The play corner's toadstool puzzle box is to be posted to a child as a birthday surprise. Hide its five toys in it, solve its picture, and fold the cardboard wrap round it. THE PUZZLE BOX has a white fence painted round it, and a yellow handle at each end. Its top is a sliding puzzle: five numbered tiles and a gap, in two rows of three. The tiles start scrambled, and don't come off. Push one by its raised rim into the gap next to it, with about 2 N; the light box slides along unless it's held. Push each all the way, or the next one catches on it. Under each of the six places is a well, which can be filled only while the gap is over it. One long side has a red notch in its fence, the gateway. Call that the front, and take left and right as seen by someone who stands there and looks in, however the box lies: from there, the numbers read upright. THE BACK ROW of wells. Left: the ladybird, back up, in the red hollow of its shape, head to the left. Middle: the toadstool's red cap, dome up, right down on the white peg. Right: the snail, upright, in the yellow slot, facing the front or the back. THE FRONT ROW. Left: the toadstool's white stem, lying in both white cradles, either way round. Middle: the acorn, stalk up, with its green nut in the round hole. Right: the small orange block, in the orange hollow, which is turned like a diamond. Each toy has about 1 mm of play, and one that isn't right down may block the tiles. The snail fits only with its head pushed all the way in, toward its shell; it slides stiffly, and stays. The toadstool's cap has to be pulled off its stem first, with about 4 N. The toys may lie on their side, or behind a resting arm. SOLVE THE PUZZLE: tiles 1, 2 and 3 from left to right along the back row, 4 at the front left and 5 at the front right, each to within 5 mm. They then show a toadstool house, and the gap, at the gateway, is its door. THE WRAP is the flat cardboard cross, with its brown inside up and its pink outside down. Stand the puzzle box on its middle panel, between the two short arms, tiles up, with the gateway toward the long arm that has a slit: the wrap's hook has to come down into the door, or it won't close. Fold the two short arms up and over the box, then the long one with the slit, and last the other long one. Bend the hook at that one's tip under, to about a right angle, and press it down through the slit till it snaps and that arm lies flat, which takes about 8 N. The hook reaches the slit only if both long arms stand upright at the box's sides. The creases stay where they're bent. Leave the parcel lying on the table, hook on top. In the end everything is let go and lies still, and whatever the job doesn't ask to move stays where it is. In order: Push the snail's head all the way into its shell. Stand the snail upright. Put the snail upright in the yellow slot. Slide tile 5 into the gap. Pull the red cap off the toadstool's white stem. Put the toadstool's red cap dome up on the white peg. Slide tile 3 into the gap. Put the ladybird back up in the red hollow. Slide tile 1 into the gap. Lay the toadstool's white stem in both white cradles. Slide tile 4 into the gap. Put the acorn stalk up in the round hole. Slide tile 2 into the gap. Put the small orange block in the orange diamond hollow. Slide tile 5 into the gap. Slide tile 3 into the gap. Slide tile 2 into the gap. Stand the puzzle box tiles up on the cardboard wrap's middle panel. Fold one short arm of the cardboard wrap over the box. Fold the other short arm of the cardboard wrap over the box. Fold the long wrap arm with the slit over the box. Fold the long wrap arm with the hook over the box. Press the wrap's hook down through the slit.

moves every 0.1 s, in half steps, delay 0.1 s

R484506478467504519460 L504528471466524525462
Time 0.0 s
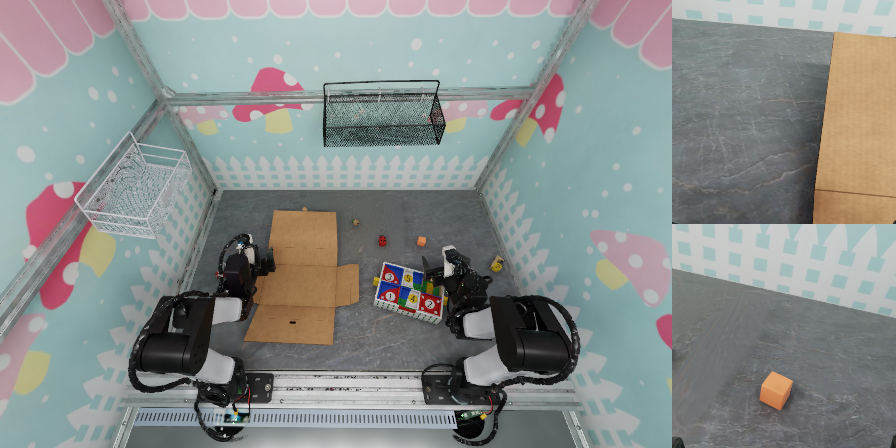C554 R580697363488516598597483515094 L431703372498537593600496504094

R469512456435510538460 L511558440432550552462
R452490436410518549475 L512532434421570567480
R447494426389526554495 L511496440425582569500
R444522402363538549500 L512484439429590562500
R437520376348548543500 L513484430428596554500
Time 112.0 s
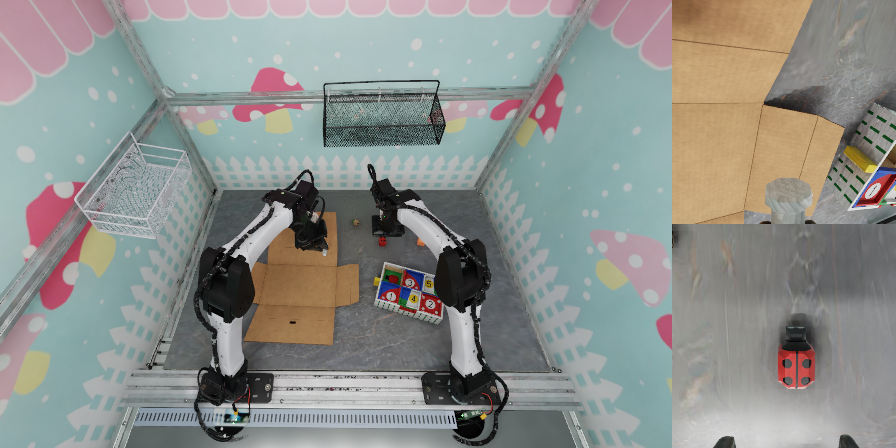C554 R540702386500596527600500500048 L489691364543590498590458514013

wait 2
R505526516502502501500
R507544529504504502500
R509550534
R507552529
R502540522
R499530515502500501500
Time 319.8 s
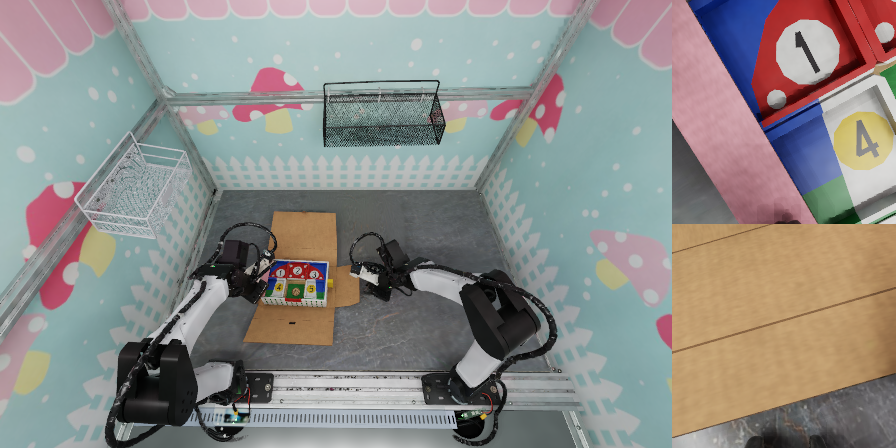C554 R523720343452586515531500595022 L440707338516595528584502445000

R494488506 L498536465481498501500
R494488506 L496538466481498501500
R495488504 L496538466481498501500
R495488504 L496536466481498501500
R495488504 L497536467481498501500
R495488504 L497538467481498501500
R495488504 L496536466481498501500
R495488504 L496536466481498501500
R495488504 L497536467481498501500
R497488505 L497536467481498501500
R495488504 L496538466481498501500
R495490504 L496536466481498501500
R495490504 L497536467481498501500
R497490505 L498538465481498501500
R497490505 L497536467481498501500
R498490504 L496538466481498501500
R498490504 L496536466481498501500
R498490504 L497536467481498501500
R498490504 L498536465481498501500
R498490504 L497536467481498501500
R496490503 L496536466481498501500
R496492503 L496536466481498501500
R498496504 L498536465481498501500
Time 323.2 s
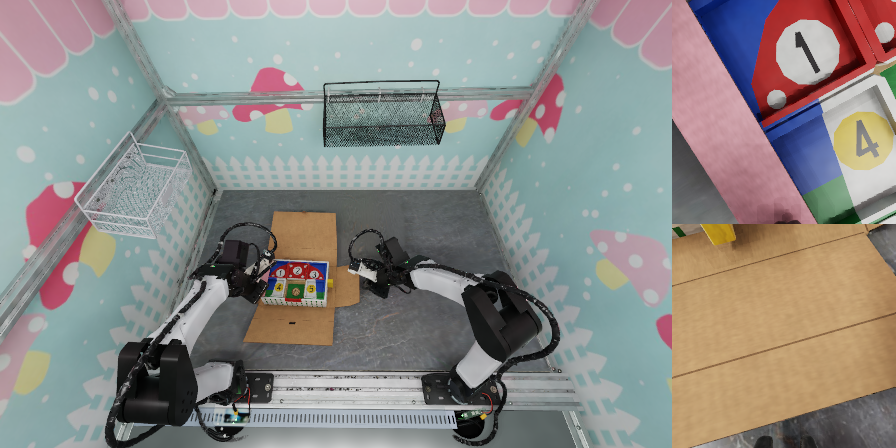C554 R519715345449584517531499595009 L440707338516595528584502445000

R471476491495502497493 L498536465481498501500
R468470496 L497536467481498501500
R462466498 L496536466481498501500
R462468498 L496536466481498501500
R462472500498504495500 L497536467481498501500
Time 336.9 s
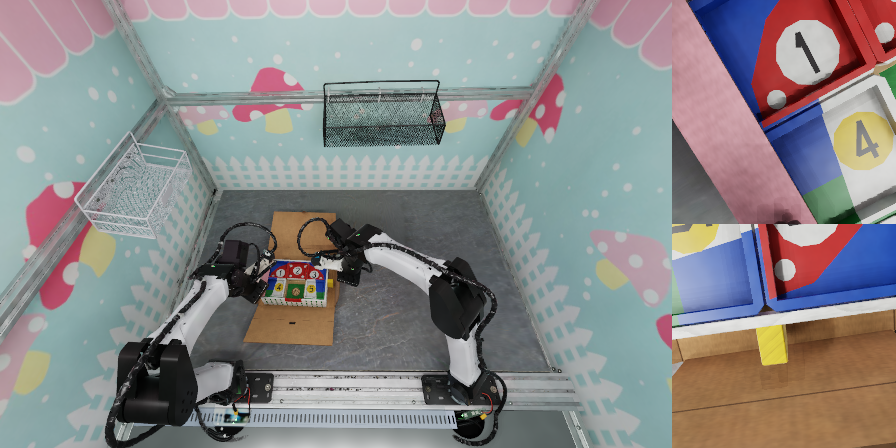C554 R502705345480598505519499598000 L440707338516595528584502445000

R450486505501500507500 L496538464481498501500
R457484504501502507500 L496536466481498501500
R458480502501502507500 L496536466481498501500
R448480504502500508500 L496536466481498501500
R438482506503498511500 L496538464481498501500
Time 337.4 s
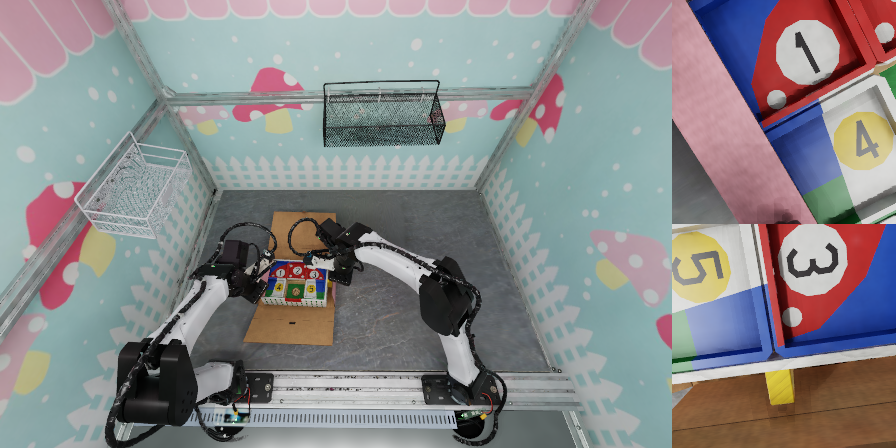C554 R498705345483599503520500598000 L440707338516595528584502445000

R438482506504498514500 L496538464481498501500
R443480506505498516500 L496538464481498501500
R449478507507498517500 L496536466481498501500
R456490506505498516500 L497536467481498501500
R465500506502500513500 L496538464481498501500
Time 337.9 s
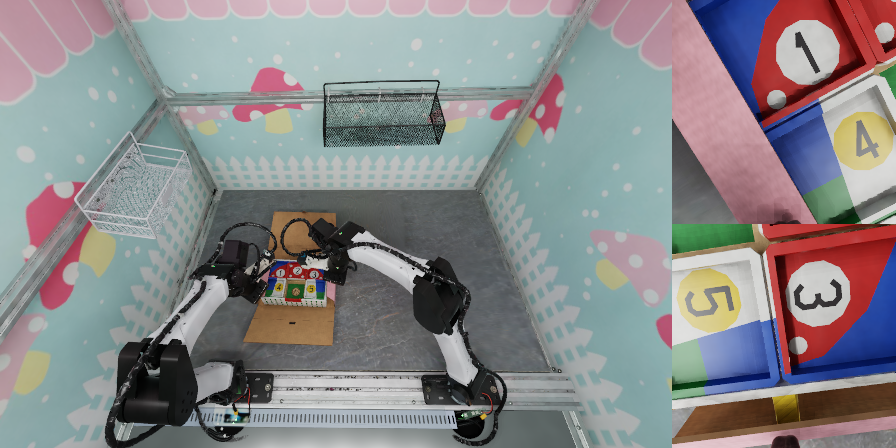C554 R494704345483598504519499598000 L440707338516595528584502445000

R467500507502500513500 L496536466481498501500
R469506506502500510500 L496538466481498501500
R469512506502500510500 L496536466481498501500
R469514506502500510500 L496538464481498501500
R473518504500500509500 L498536465481498501500
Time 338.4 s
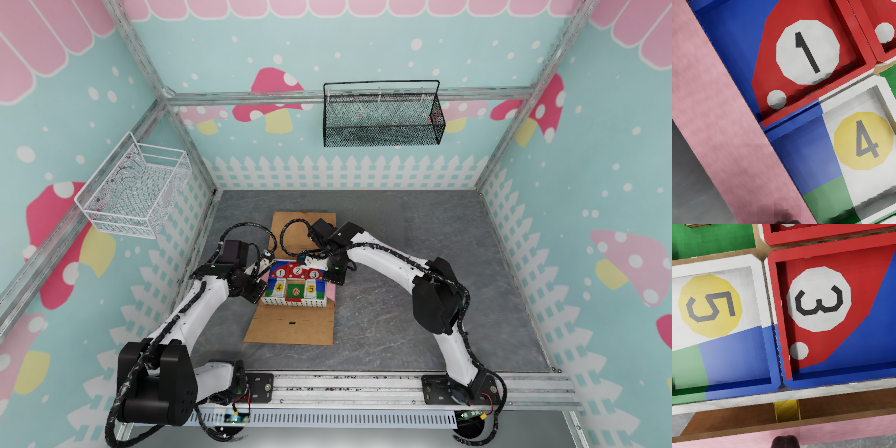C554 R494705345483598504519499598000 L440707338516595528584502445000

R474522502499500506500 L496536466481498501500
R476520503499500506500 L496538466481498501500
R478518502499500506500 L496536466481498501500
R479514500499500506500 L498536465481498501500
R481512501499500506500 L496538464481498501500
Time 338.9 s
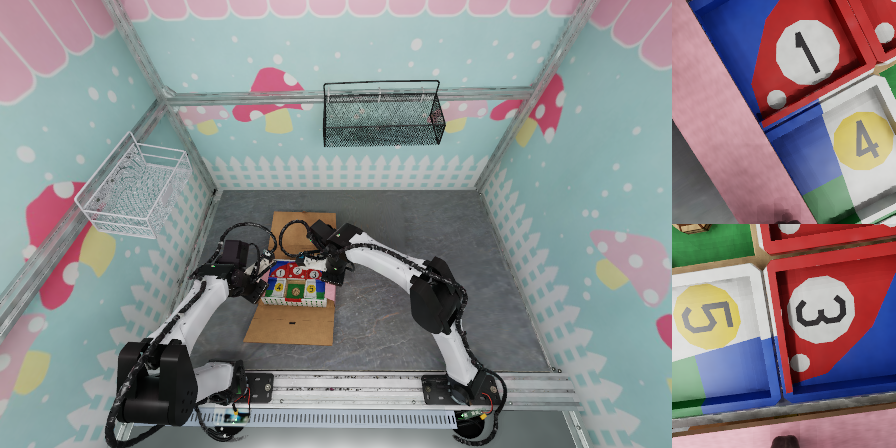C554 R493706345483598504519499598000 L440707338516595528584502445000

R481512501499500506500 L496538464481498501500
R481512501499500506500 L496536466481498501500
R481512501499500506500 L496536466481498501500
R481512501499500506500 L496538464481498501500
R485510499 L496538464481498501500
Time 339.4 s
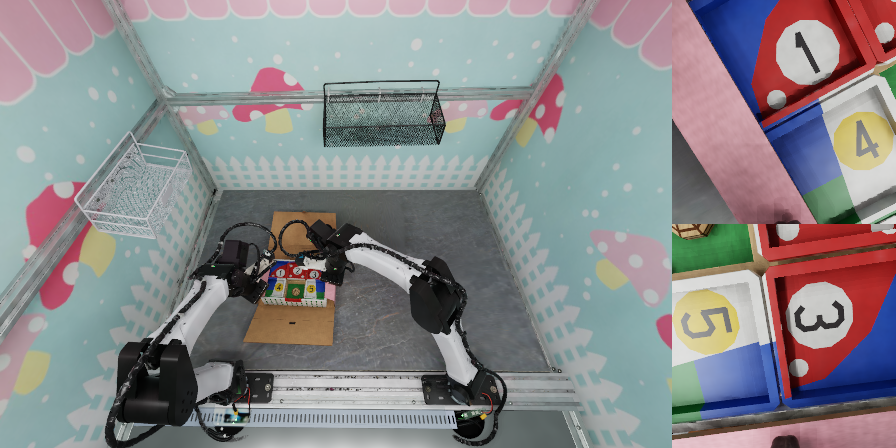C554 R492706346482598505519499598000 L440707338516595528584502445000

R489508499 L496538464481498501500
R493508496 L498536465481498501500
R497506496 L496536466481498501500
R500506496 L496536466481498501500
R503506495 L496536464481498501500
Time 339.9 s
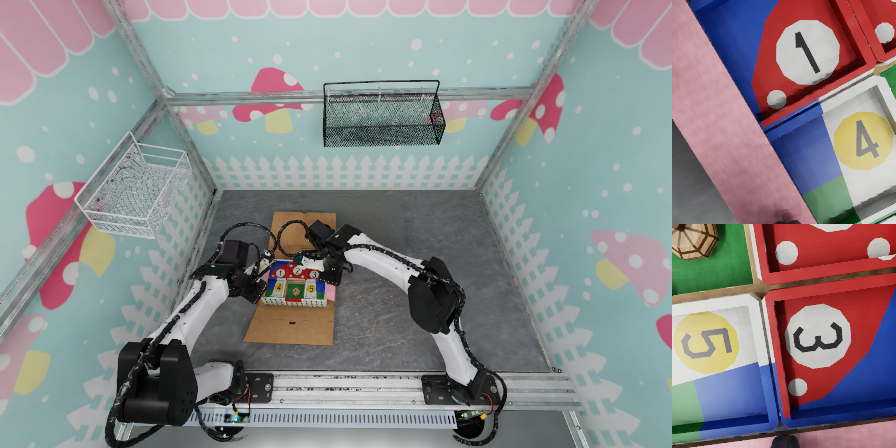C554 R490707346479598505519499598000 L440707338516595528584502445000

R503506495 L496536466481498501500
R503506495 L496536466481498501500
R503506495 L496538464481498501500
R504506493 L496538464481498501500
R503506495 L496538464481498501500
R503506495 L496538464481498501500
R503506495 L496538464481498501500
R504506493 L496538464481498501500
R504506493 L496536466481498501500
R505506496 L496536466481498501500
R503506495 L496536466481498501500
R502504496 L499524477488498501500
R501500498498500499500 L499512488493500501500
R504498497 L498506490496500500500
R505496496 L499500493
R509482491497500496500 L499484488
R513468489496500495500 L499470481491500500500
R509444500500506496500 L496450482491492500500
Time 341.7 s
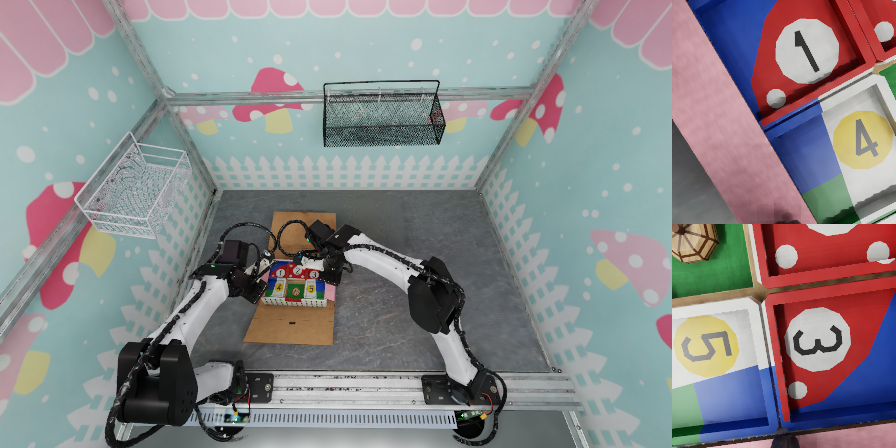C554 R490707346480598505519499598000 L439707337516595526584501445000

R503422515505514498500 L491430491495484502500
R485430490524538502500 L506450519477456508500
R475452457538562500500 L517478541458430516500
R467472401549576506500 L534508559437418521500
R450456381562584520500 L534522559428410525500
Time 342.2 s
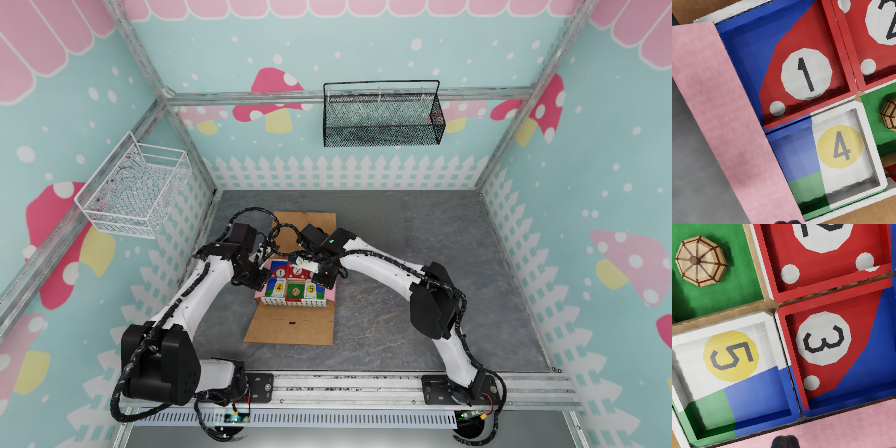C554 R486705336487598517535489593000 L444701344508599510593496464000

R442440383570588544500 L532518567441424521500
R437430396573592564500 L531510573458442516500
R440434400566590585500 L514498537473462513500
R440436400562586601500 L502490501482476508500
R444448397551572609500 L493486471485486508500
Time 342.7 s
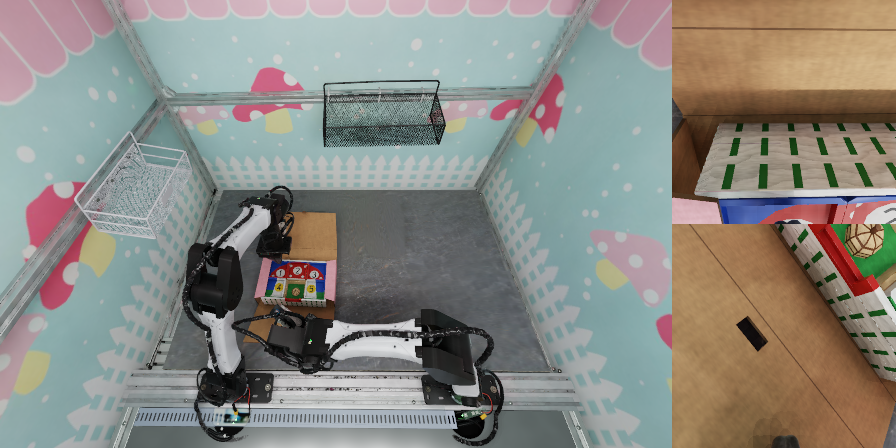C554 R474707301479581555570473566000 L451707361501599488600499497000

R441456398542560613500 L493484476490492506500
R452492429531542591500 L495484484494496503500
R464530458522530566500 L495486488495498504500
R478532516517520536500 L497486489
R481514560515514519500 L496486491
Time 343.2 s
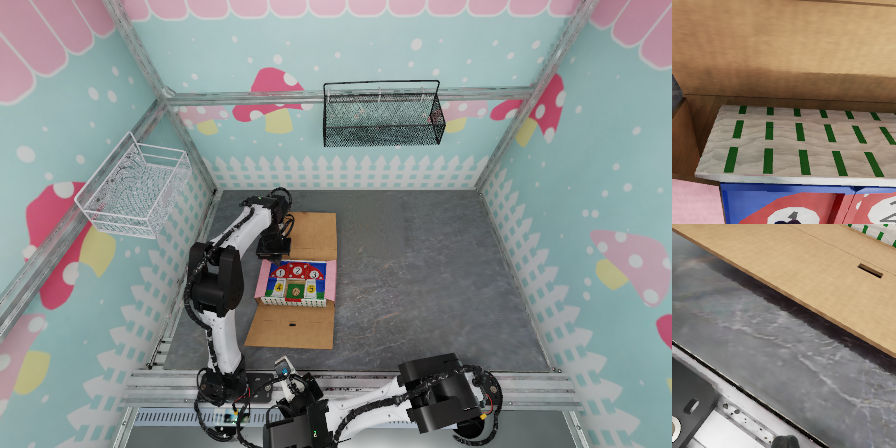C554 R467716280460560569586498552000 L451707359500599485600499499000

R482484572515512515500 L496486491
R484474573514510512500 L496486491
R491480554514508508500 L496486491
R498486542512506502500 L496486491
R500486534511506501500 L496486491
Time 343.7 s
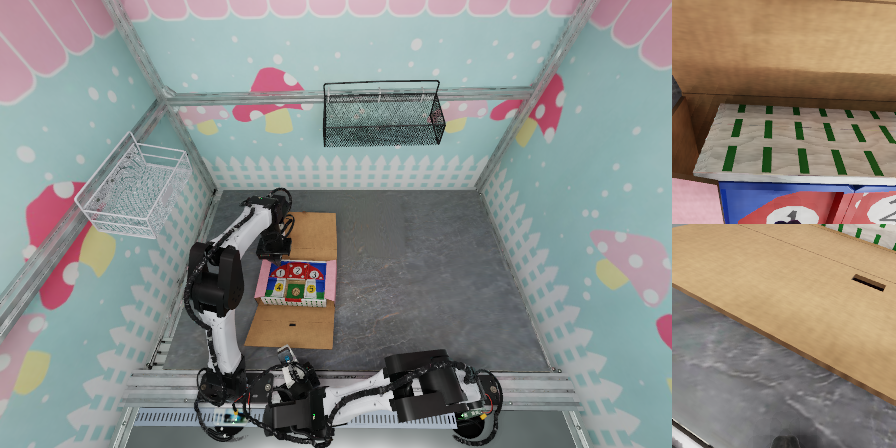C554 R464718289460557572588501548000 L451707359500599485600500499000

R504482531511506501500 L496486491
R505480530511508501500 L495486493
R505480525511508501500 L495488493
R504480522510506503500 L496490495
R504478522510506503500 L496494495
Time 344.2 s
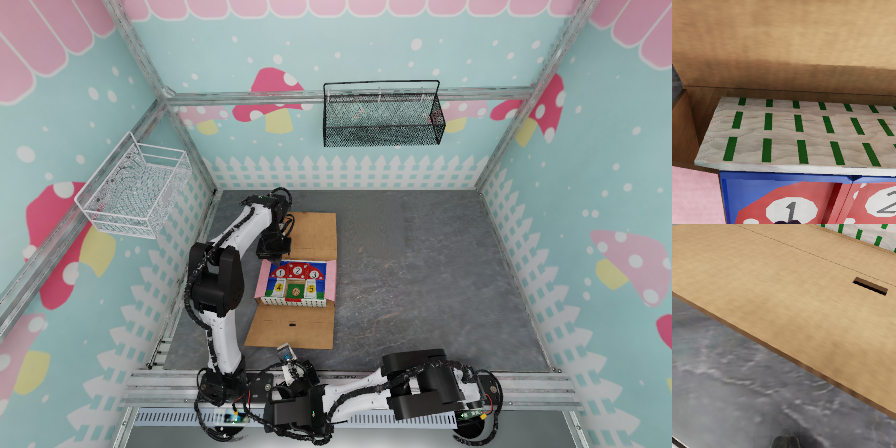C554 R464718290460557572588501548000 L451706358500599484600500500000

R504478522510506503500 L497494496
R504478522510506503500 L496494498
R504478522511506501500 L496494498
R507478522511506501500 L496494498
R507478522511506501500 L496494498
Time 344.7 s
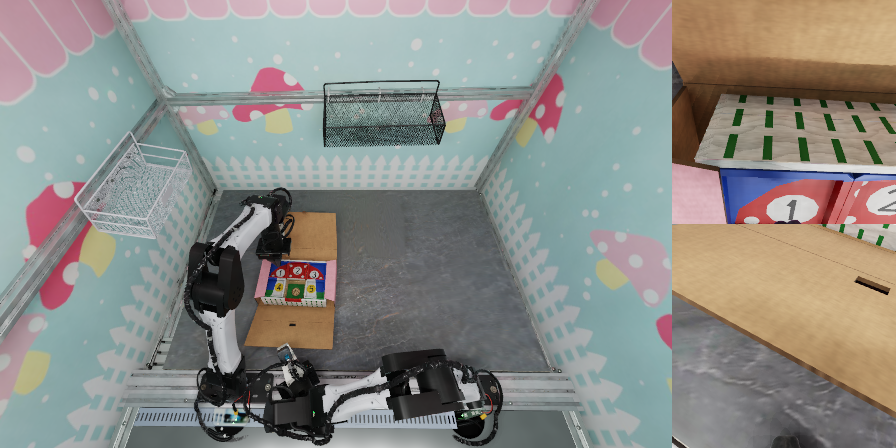C554 R464719290459557572587501549000 L451705358500599483600500500000

R506478523509508500500 L496494498
R504476522510508503500 L498494499
R504476522510508503500 L498496499
R504476522511506501500
R504476522511506501500
R504476522510508503500
R504476522510508503500
R504476522510508503500
R504476522510508503500
R504476522510508503500
R504476522510508503500
R505476521508506502500
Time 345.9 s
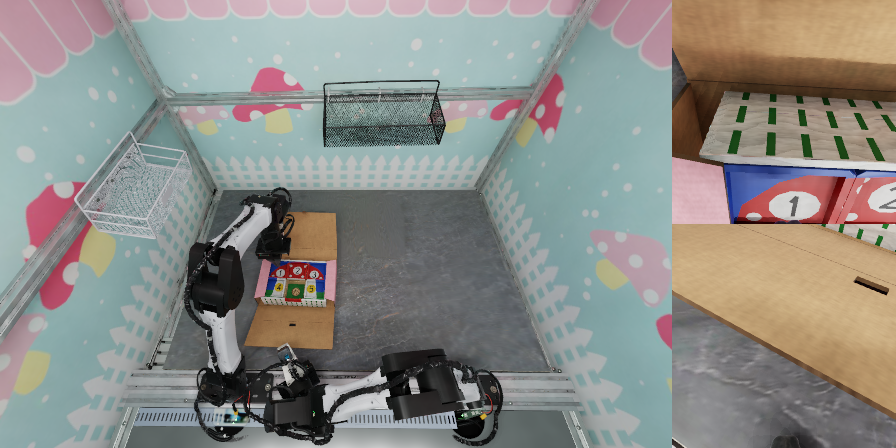C554 R464718290460556573588501548000 L451705358499599483600501500000

R503480515508506502500
R502482510506502501500
R500484504
R498484504
R499486502 L501508503503500499500
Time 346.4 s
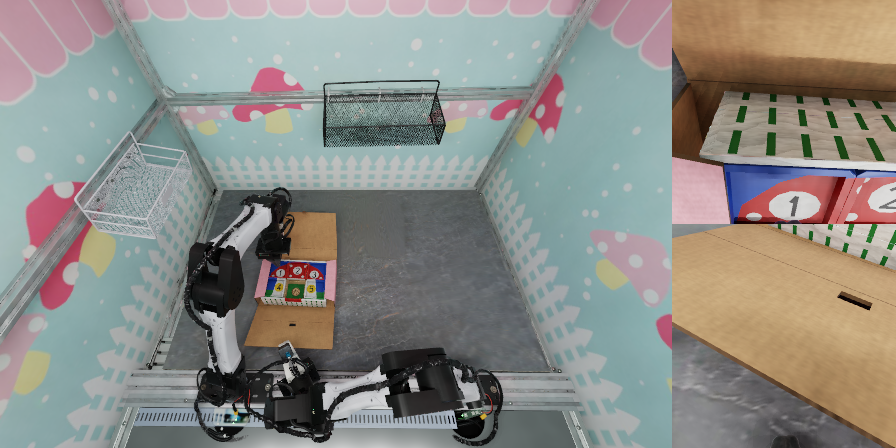C554 R465718292461554574589500546000 L451705358499599483600501500000

R499484502 L501520507
R499486502 L502528505
R499486502 L502532505
R499486502 L501530503
R499486502 L501526503
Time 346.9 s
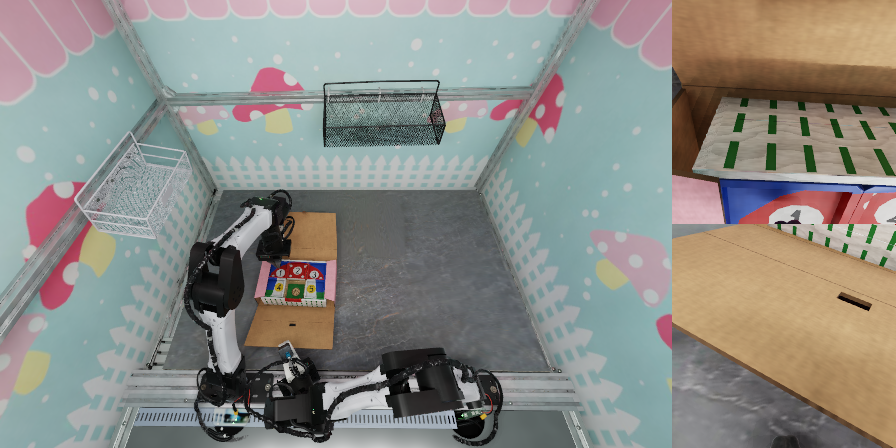C554 R465718292461554575589499546000 L450708357499599483600501500000

R499486502 L502522505
R499486502 L502518505
R499486502 L501516507
R497488501 L500518504500500500500
R497488501 L500520504
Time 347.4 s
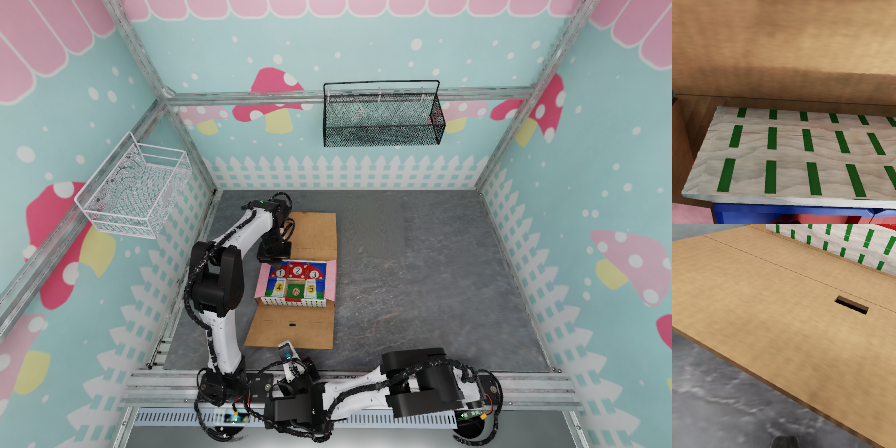C554 R465717292462554575589498546000 L450710357499599483600501500000

R498490499 L500524504
R498490499 L500528504497500501500
R498490499 L498534504
R498490499 L498532504
R498490499 L500532504
R498490499 L498532504
R498490499 L500532504
R498490499 L500532504
R498492499 L500532504
L498532504
L500532504
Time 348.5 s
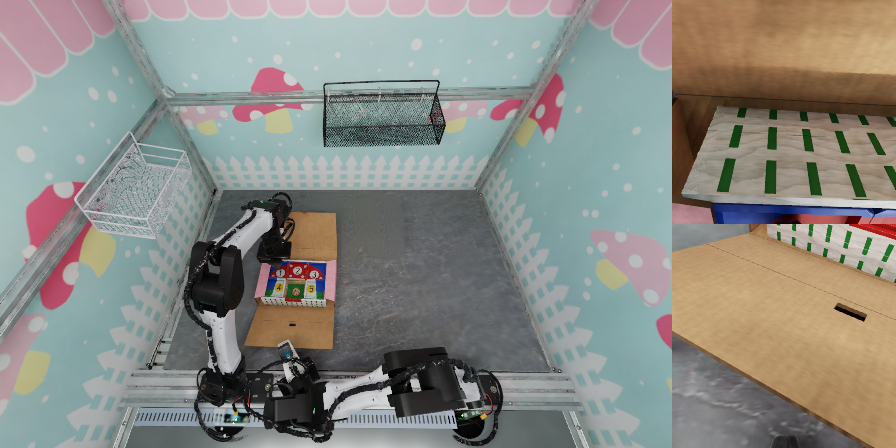C554 R465716292461553575589499546000 L450710357499599483600501500000

L499532502
L499532502
R501492512 L499532502
R502480522500498496500 L499532502
R504460534 L499532502
R505444541 L499532502
R504436543 L497532501
R504434548498498495500 L499532502
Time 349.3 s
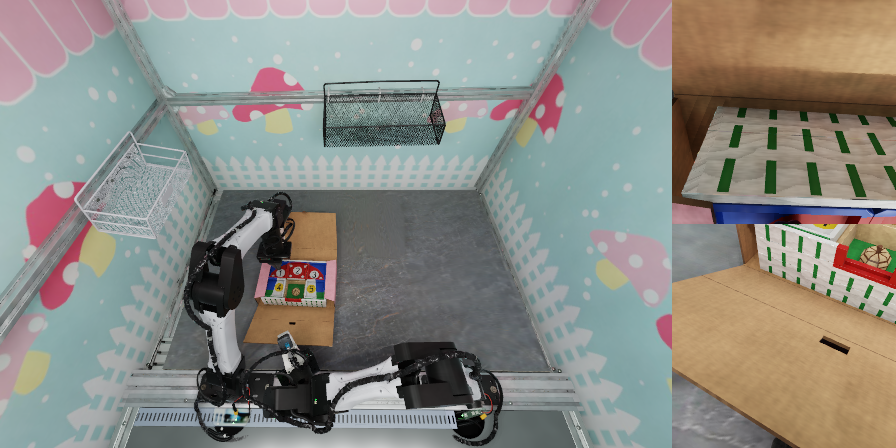C554 R465707298461552576589499546000 L450710357499599483600501500000

R502436556 L499532502
R498436560497496496500 L499532502
R496442566496494498500 L500532500
R494446571496492498500 L499532502
R491454577496492498500 L499532502
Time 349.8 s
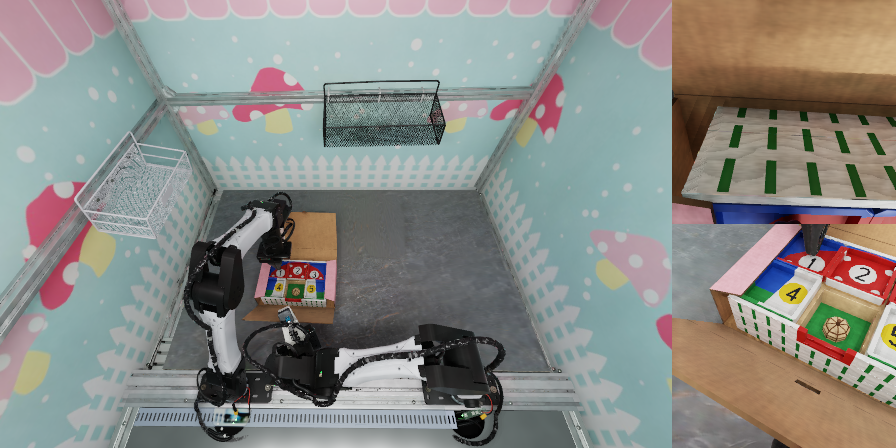C554 R467695311463552577590498544000 L450710357499599483600501500000

R487460579497492501500 L499532502
R486472552496492503500 L499532502
R484480551497492505500 L497532501
R483480557496492507500 L499532502
R484484568497494510500 L499532502
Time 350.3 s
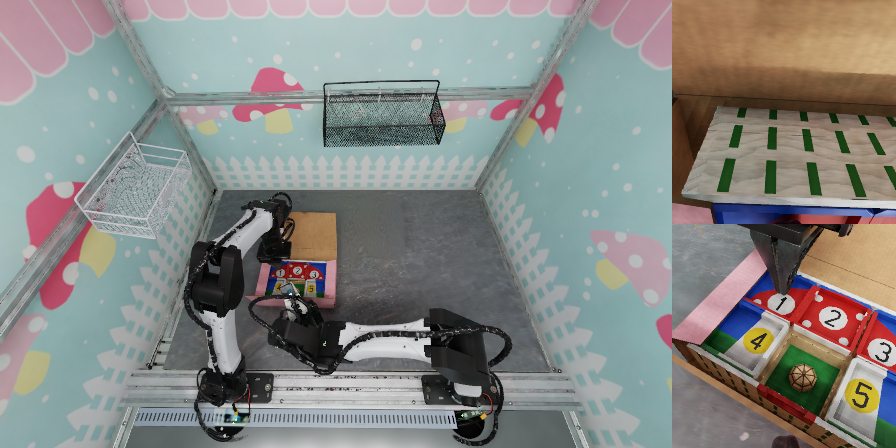C554 R468692324465554576589495545000 L450710357499599483600501500000

R485486574497496510500 L499532502
R481496565498496508500 L499532502
R478504558498494508500 L499532502
R475520555498494508500 L500532500
R474538552497494505500 L498532499
